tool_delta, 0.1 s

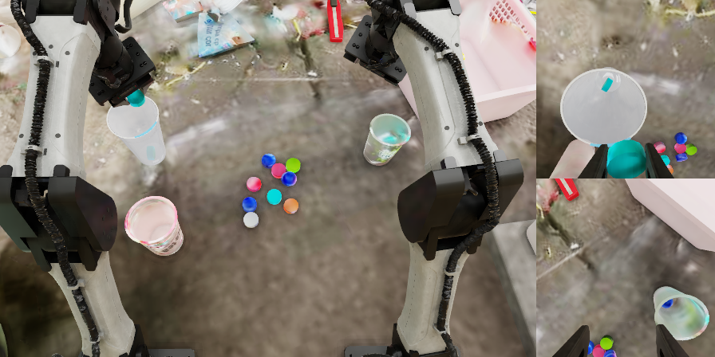R 189 596 491, 11 92 37, 85 11 -51, 51. L -229 603 434, -1 98 19, 79 -12 60, 28. Camera 817, 0 91 41, 100 0 0

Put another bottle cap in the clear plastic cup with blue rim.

R427476459496490514499 L506479515504495510490
